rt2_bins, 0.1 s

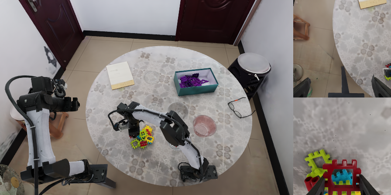R 228 53 49, -15 8 -99, 98 12 -14, 50. L 271 356 319, 47 -1 -88, 3 -100 3, 92. Camera -136 -34 980, 56 0 -83, -2 -100 -2

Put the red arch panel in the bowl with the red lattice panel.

0 123 118 130 126 129 125 149 128 128 128 128 128 128 0
